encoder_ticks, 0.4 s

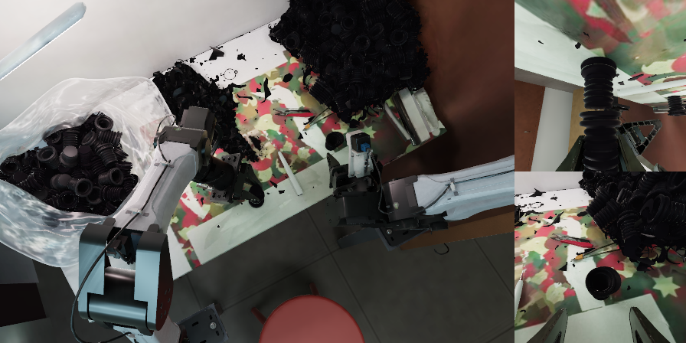R joints 68 68 19 -24 60 70, 200 -201 64, 86 -18 -48, -21 -98 0, 58. L joints -35 112 78 -60 46 -83, 208 17 80, -46 -56 -69, 77 -64 0, 29. Camera 51 91 798, 26 -13 -96, -45 -89 0
2825,2817,2266,1773,2730,2848,58,1647,3325,2930,1361,2573,1103,29

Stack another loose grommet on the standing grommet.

2779,2821,2242,1874,2715,2764,58,1646,3328,2923,1371,2573,1101,25
